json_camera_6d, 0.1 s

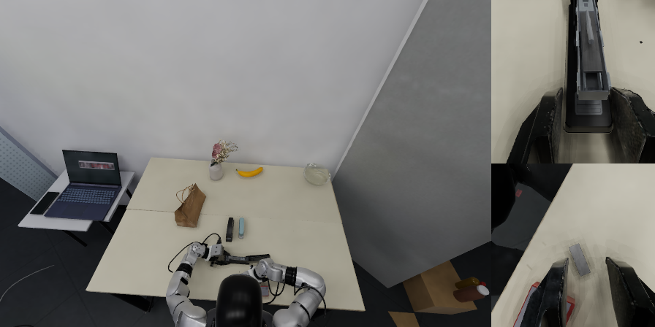R 0 528 906, -48 74 47, -44 -67 60, 24. L -84 456 1003, 85 40 35, -6 73 -68, 32. Camera 1057, 2 -68 -74
{"right": {"position": [0.000, 0.528, 0.906], "rotation": [-0.758, -0.086, -0.646, -0.436, -0.670, 0.601], "gripper": 0.024}, "left": {"position": [-0.084, 0.456, 1.003], "rotation": [0.525, -0.559, -0.642, -0.063, 0.727, -0.684], "gripper": 0.032}}

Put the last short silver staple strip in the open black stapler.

{"right": {"position": [0.000, 0.530, 0.908], "rotation": [-0.764, -0.092, -0.639, -0.431, -0.665, 0.610], "gripper": 0.029}, "left": {"position": [-0.084, 0.456, 1.003], "rotation": [0.525, -0.560, -0.641, -0.063, 0.726, -0.685], "gripper": 0.000}}
